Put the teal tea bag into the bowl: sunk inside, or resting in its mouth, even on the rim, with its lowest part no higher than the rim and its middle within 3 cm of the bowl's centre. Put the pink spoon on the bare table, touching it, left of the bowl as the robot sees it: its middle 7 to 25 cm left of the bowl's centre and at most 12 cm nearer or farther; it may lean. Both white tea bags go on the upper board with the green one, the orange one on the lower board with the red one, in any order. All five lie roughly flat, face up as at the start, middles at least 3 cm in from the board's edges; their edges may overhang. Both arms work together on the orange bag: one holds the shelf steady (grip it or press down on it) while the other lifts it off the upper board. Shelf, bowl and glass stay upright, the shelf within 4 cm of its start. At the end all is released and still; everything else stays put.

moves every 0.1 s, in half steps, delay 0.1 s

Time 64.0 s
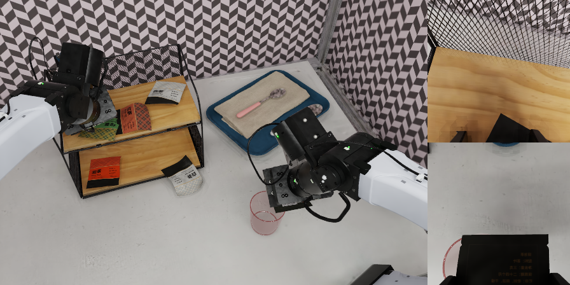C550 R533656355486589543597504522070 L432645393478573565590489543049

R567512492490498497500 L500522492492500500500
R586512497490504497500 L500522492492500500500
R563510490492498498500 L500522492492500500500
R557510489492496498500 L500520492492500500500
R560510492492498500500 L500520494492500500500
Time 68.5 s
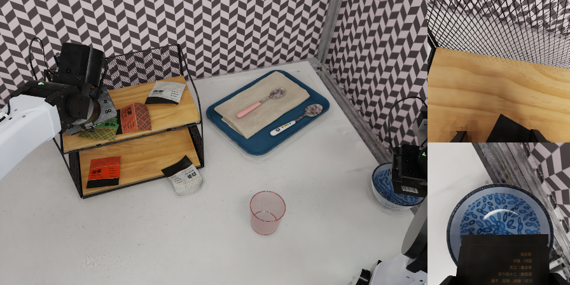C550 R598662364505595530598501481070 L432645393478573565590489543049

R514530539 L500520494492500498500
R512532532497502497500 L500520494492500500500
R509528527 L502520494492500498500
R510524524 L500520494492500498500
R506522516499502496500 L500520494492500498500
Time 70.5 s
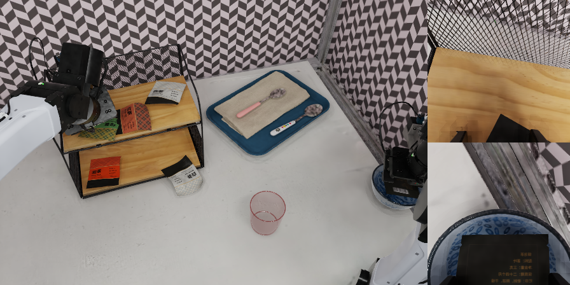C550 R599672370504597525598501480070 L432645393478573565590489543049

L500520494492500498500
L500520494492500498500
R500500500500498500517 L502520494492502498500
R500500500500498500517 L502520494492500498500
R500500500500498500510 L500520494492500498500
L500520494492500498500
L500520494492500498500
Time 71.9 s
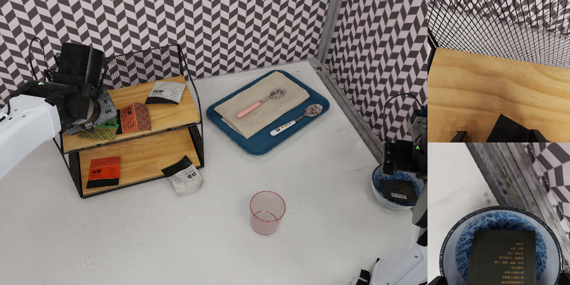C550 R599665370504597525598501481086 L432645393478573565590489543049

R423432477504478507500 L502520494492500498500
R404452486505470512500 L500520494492500498500
R404462496507470512500 L500520494492500500500
R405464497509470511500 L502520494492502500500
R404466496510470509500 L500520494492500498500
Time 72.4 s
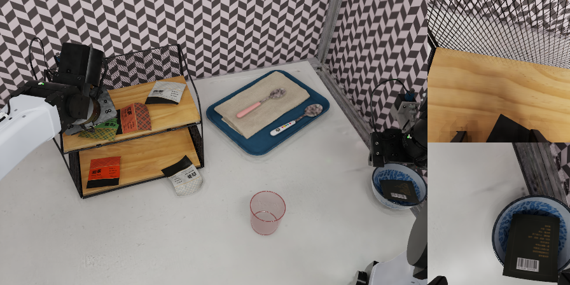C550 R585654368498596529600503497086 L432645393478573565590489543049

R404468496509470511500 L500520494492500498500
R402470494509472511500 L502520494492500498500
R404472494509472511500 L500520494492500498500
R404470496509472511500 L500520494492500498500
R405470497511472511500 L502520494492500498500
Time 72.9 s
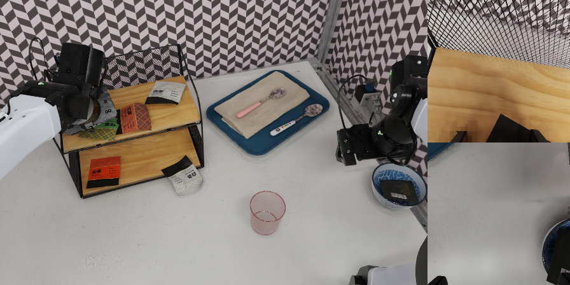C550 R567648369489593534598505520086 L432645393478573565590489543049

R409468500511474511500 L502520494492500498500
R412466503514474510500 L502520494492500498500
R411462506514474510500 L502520494492500498500
R409456512518472511500 L502520494492500498500
R413452515518474511500 L500520494492500498500
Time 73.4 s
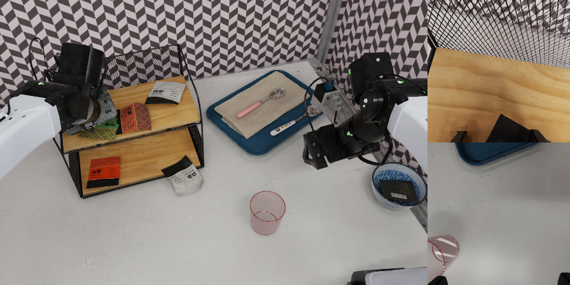C550 R549646368479592533591506541086 L432645393478573565590489543049

R412448517519474514500 L500520494492500498500
R410450517517474513500 L502520494492500498500
R415456516515476513500 L502520494492500498500
R413458515515474513500 L502520494492500498500
R411456515515472513500 L500520494492502500500
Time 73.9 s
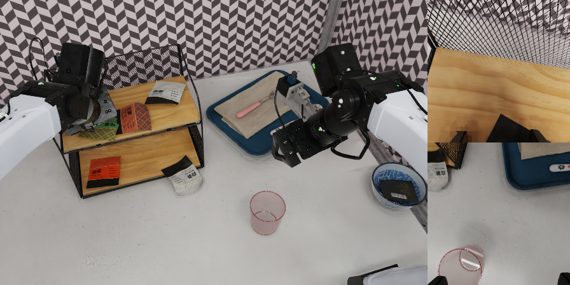C550 R533641368469589534581506559086 L432645393478573565590489543049

R413456515515472513500 L500520494492502500500
R409454514515470514500 L502520494492500498500
R405454513515468513500 L500520494492500498500
R408454512515468513500 L500520494492500498500
R404454509515466513500 L500520494492500498500
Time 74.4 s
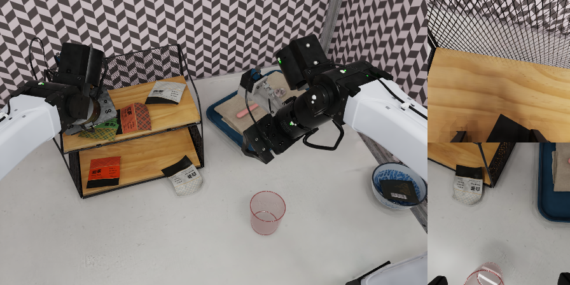C550 R517638369460586531568505574086 L432645393478573565590489543049

R405454507515466513500 L502520494492500498500
R407456505513466512500 L500520494492500498500
R405456505513466514500 L502520494492500498500
R405456505513464514500 L500520494492500498500
R412458503511466513500 L500520494492500498500
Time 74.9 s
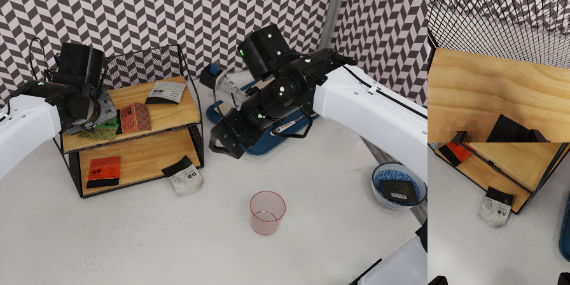C550 R500634369451583526550502586086 L432645393478573565590489543049

R408456502513464514500 L500520494492500498500
R406456501513464514500 L502520494494500498500
R413458499513466514500 L502520494492500498500
R412464505515460514500 L500520494492500498500
R410470510517456515500 L500520492492500498500
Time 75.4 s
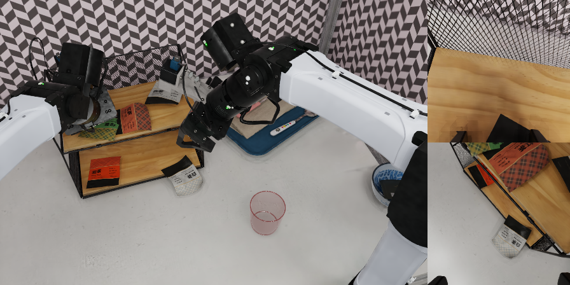C550 R484630370444580519531499595086 L432645393478573565590489543049

R429472509513464514500 L500520494492500498500
R431482510512460516500 L502520494492500498500
R432488512512454516500 L500520494492500498500
R425496531512448516500 L502520494492500498500
R428506542509446513500 L502520494492500498500
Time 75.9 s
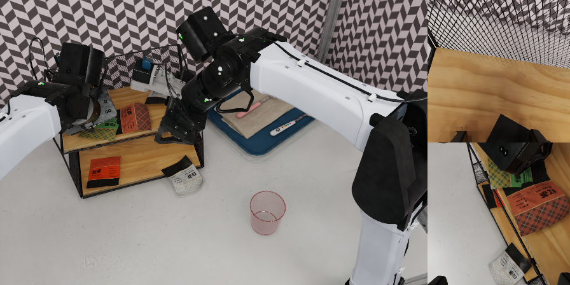C550 R471630373437577510508493599086 L432645393478573565590489543049

R452504530506458510500 L500520494492500498500
R474504528500468506500 L500520494494500498500
R487500525496478505500 L502520494492500498500
R485496531496482505500 L500520494492500498500
R489504526493484504500 L500520492492500498500
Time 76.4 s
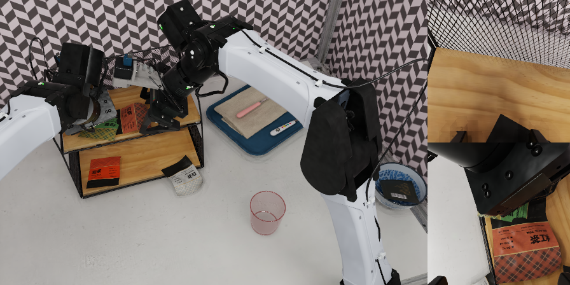C550 R462634382434575500488489599086 L432645393478573565590489543049

R494506513491488502500 L500520494492500498500
R498502508491492502500 L500520494492500498500
R501498504493496502500 L500520494492500498500
R498494508495498505500 L502520494492500498500
R497494512495498505500 L502520494492500498500
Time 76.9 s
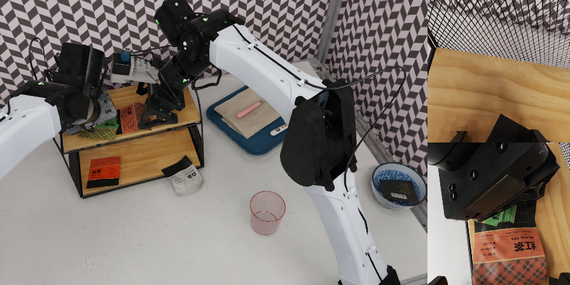C550 R460635387434575497483490598086 L432645393478573565590489543049

R496496515495500505500 L500520494492500498500
R495498517493500504500 L500520494492500498500
R499500510493500502500 L502520494492500498500
R501496504493500502500 L502520494492500498500
R503496497493498502500 L500520494492500498500
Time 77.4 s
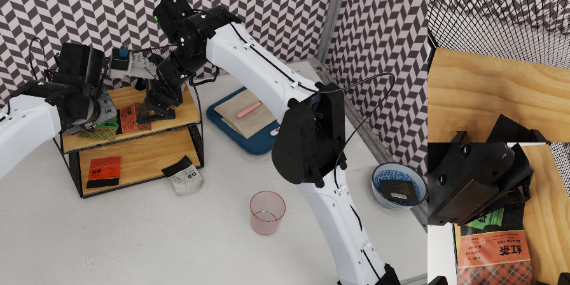C550 R459636390434575497484489598086 L432645393478573565590489543049

R503494497493498502500 L500520494492500498500
R502496499495498505500 L502520494492500498500
R502498499495498505500 L500520494492500498500
R502500499495500503500 L502520494492500498500
L500520494492500498500
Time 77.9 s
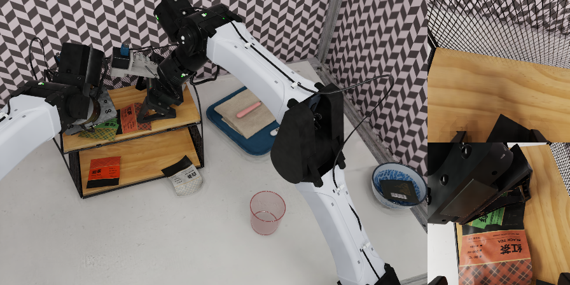C550 R459635390434575496484491598086 L432645393478573565590489543049

R499500496 L500520494492500498500
R499502496 L502520494492500498500
L502520494492500498500
L502520494492500498500
L500520494492500498500
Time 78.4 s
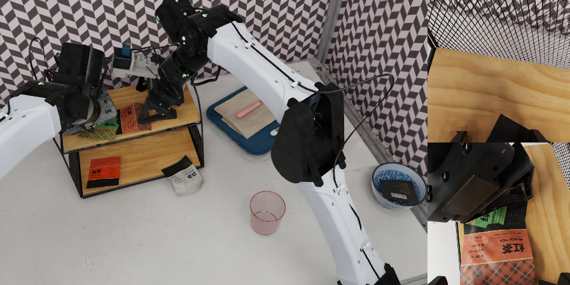C550 R459636390433574495483492598086 L432645393478573565590489543049

R500494500 L500520494492500498500
R500494500 L502520494492500498500
R486496515509504507506 L500520494492500498500
R474496528515508513506 L502520494492500498500
R475492528515508513500 L502520494492500498500
R484482519514506510500 L500520494492500498500
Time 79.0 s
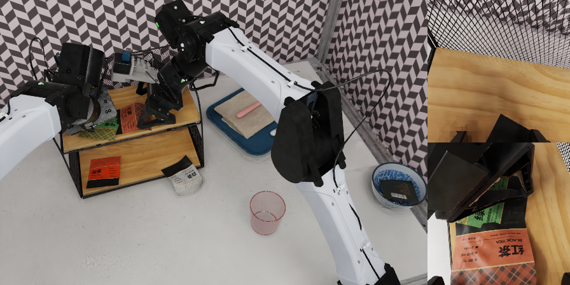C550 R458641391433574495485494599091 L432645393478573565590489543049

R490470507514504508500 L500520494492500498500
R496478499509502505500 L502520494492500498500
R498482493508502502500 L500520494492500498500
R497476497508502502500 L500520494492500498500
R495476495508500502500 L502520494492500498500
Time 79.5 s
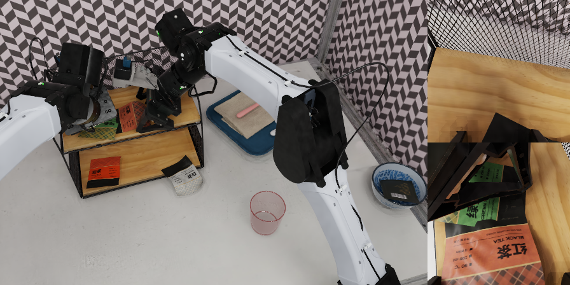C550 R457644392432574496487493599091 L432645393478573565590489543049

R496480493506500500500 L500520494492500498500
R496484491 L502520494492500498500
R499488489502500499500 L502520494492500498500
R501492490 L500520494492500498500
R501492490 L500520494492500498500
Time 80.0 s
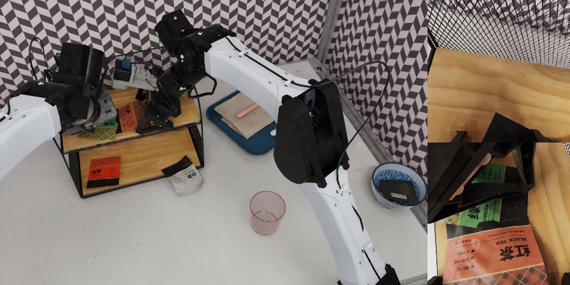C550 R457644392432573496486493599091 L432645393478573565590489543049

R501490488 L502520494492500498500
R501490488 L500520494492500498500
R501490490 L502520494492500498500
R501490490 L502520494492500498500
R501490488 L500520494492500498500
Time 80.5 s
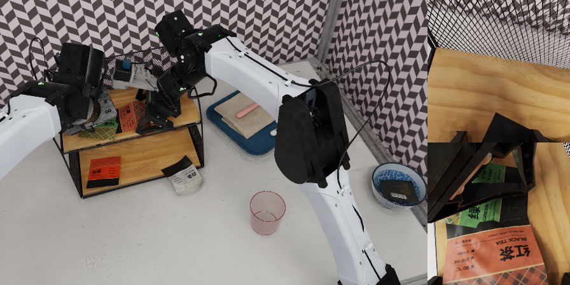C550 R457644392432573496486492599091 L432645393478573565590489543049

R501490490 L500520494492500498500
R500492492 L502520494492500498500
R502492499 L502520494492500498500
R503492503 L502520494492500498500
R503492505 L500520494492500498500
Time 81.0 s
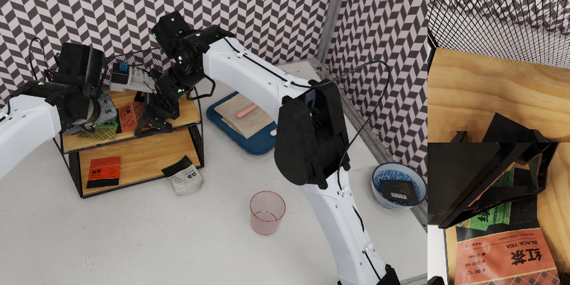C550 R457644389433574495486494599091 L432645393478573565590489543049

R503492505 L500520494492500498500
R500494506 L502520494492500498500
R501494504 L500520494492500498500
R500498506 L502520494492500498500
R498498506 L502520494492500498500
